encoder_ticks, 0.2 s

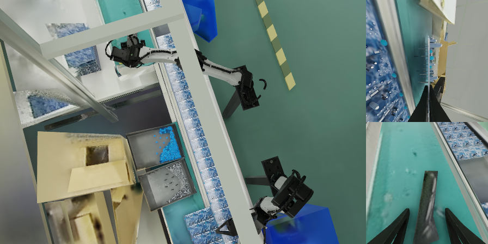R joints -28 154 132 -52 46 66, 437 -602 14, -17 -73 -67, -98 20 3, 67. L joints 33 94 14 58 29 -78, 332 352 61, 94 4 -33, 33 0 94, 3. Camera 414 100 1706, -5 -15 -99, -95 30 0
1731,3797,3552,1456,2572,2795,67,2427,3118,2204,2710,2375,1160,3

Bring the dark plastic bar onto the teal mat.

1731,3797,3552,1456,2572,2795,66,2423,3111,2179,2686,2392,1169,1
